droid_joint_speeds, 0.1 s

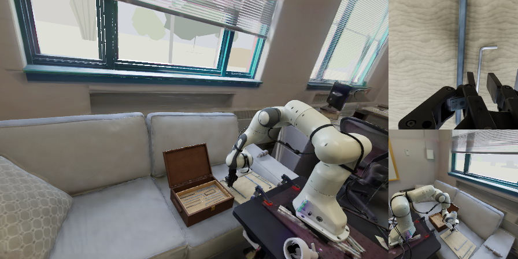R joints -6 76 -1 -96 8 168 -18, 511 -72 47, -9 3 -100, -5 100 4, 19. Camera -196 864 991, 73 -53 -43, -52 -84 16

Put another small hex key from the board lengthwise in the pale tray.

[0.01, 0.00, 0.00, 0.00, 0.02, 0.00, -0.02, 0.77]
